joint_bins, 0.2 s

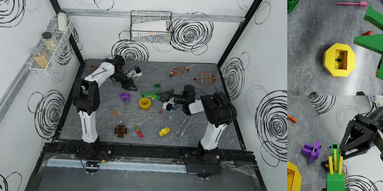R joints 16 105 35 60 -64 -74, 309 -49 154, 14 99 -8, 45 1 90, 18. L joints -15 115 96 -62 40 47, 373 96 150, -4 -65 -76, -89 -32 32, 42. Camera -197 24 930, 55 1 -84, 4 -100 1

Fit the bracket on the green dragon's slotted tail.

131 135 132 150 131 174 0 130 126 128 135 113 103 122
